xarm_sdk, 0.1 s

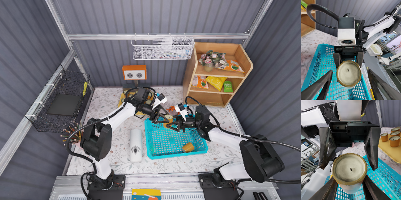R 255 -38 205, 6 99 -11, 86 -10 -51, 49. L 273 -31 239, -31 -92 -25, -85 15 51, 78. Camera -123 60 873, 63 0 -77, -2 -100 -1
right.set_servo_cartesian([255.3, -37.9, 205.1, -102.0, -58.8, 7.0])
right.set_gripper_position(467)
left.set_servo_cartesian([272.8, -30.8, 238.8, 116.3, -55.6, -40.6])
left.set_gripper_position(737)

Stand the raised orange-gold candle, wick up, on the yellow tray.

right.set_servo_cartesian([255.3, -37.8, 205.2, -102.1, -58.7, 7.1])
right.set_gripper_position(66)
left.set_servo_cartesian([274.0, -34.8, 238.2, 120.0, -56.6, -42.1])
left.set_gripper_position(742)
